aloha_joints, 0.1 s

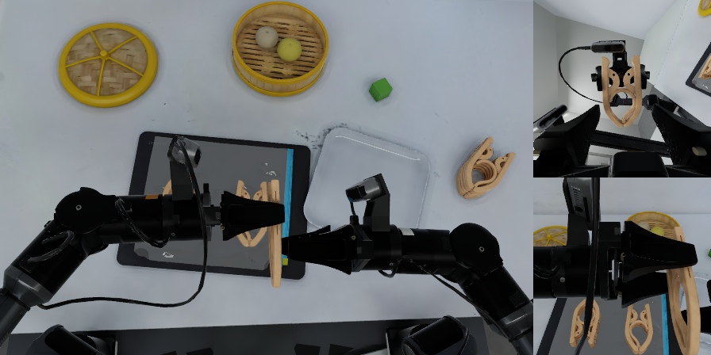R joints 23 51 -39 95 64 -24, 120 -40 335, 1 100 1, 24 0 -97, 84. L joints -34 65 -51 -93 55 27, 159 -11 352, 3 -100 -4, 26 4 -96, 63. Camera 3 26 901, 34 -6 -94, -3 -100 5
[-0.593, 1.129, -0.891, -1.630, 0.967, 0.473, 0.63, 0.399, 0.893, -0.678, 1.652, 1.113, -0.427, 0.85]

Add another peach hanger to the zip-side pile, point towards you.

[-0.522, 1.099, -0.869, -1.561, 1.045, 0.418, 0.58, 0.206, 0.833, -0.647, 1.559, 1.219, -0.341, 0.86]
